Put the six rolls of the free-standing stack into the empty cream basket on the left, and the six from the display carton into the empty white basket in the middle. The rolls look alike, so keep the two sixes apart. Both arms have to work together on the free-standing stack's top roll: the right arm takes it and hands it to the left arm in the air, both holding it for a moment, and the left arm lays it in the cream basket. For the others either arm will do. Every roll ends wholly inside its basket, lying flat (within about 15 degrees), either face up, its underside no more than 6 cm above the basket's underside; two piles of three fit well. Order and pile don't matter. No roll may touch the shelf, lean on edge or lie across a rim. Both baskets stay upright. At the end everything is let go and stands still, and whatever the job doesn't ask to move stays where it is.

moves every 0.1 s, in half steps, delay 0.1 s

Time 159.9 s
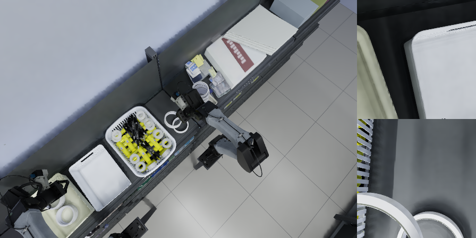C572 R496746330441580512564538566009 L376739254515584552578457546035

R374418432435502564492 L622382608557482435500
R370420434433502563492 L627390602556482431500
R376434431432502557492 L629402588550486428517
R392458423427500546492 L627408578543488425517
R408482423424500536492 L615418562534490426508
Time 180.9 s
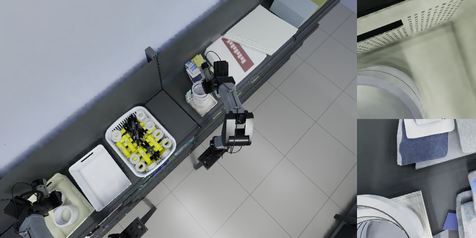C572 R538747375477587543589501546009 L355757236487594532589496546035

R522442505512500502492 L565356573532496476500
R523418495512498504492 L595362602543492466500
R480404469501492522492 L621386616549488452500
R434404451490488541492 L633404619550486444500
R388426434480486556492 L633412617553484441500
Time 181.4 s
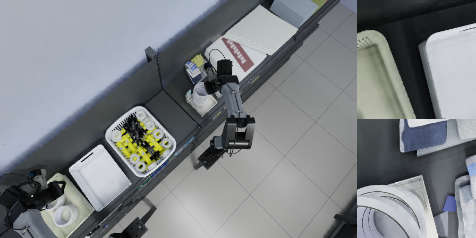C572 R539741369474589538589507545009 L371739251506589545585472545035

R360442428473486563492 L638412616553484437500
R347450420466488568492 L641420608552484432500
R346456416460492569492 L645428603547486426500
R347460412456494571492 L643432592541488423500
R347466408452494570492 L640434582537488422500
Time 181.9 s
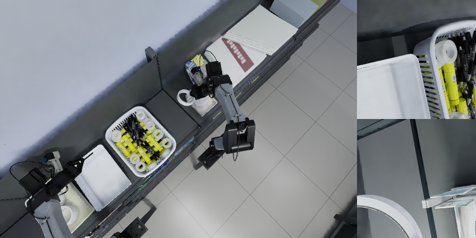C572 R513735354442580515575546547009 L395728276527564572567434533035

R349464409450494568492 L628442566530490425517
R353460407448494568492 L618450553522492426517
R369460409447494561492 L605462545514494427508
R387462410442494553492 L597470542512494431500
R408468417444494543492 L593474543509496435500
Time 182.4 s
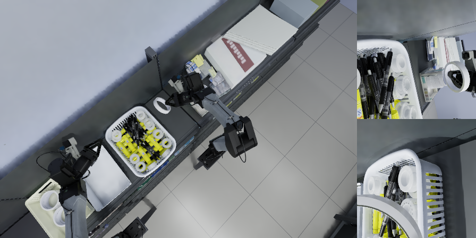C572 R480732339412547496542582539009 L420716296542524588537407508051

R422472425447494535492 L588486548507494434500
R431480432448492529492 L582500562505492434500
R432488438448492523492 L581510572506490430500
R443500448454494512492 L580508582506488430500
R450504455461496505492 L579502588507486432500
